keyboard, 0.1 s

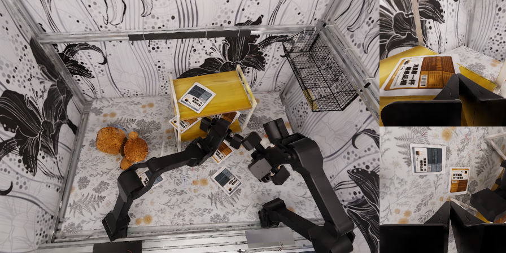R 232 719 300, -26 93 27, -63 -37 68, 0. L 164 779 493, 53 28 80, 83 0 -56, 0. Camera 971, 0 85 53, 100 0 0

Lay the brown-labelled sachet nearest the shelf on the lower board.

L> s2
